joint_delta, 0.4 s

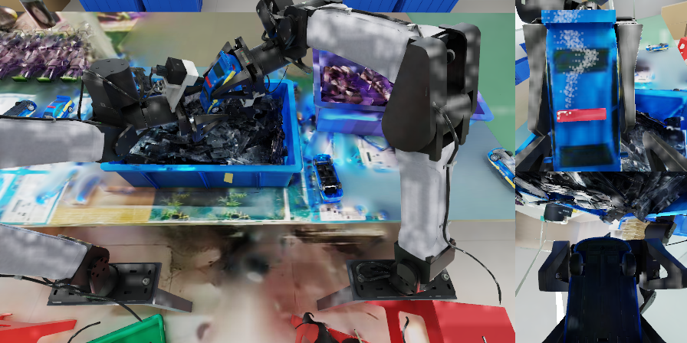R joints 31 123 113 -49 -73 109, 329 78 242, -36 90 -24, -89 -41 -21, 49. L joints -17 82 35 38 48 20, 328 83 202, 42 -90 -12, -89 -38 -23, 91. Camera -84 0 556, 54 -2 -84, -1 -100 1

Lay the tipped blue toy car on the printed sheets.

R497503507488497491457 L499503497510480484501
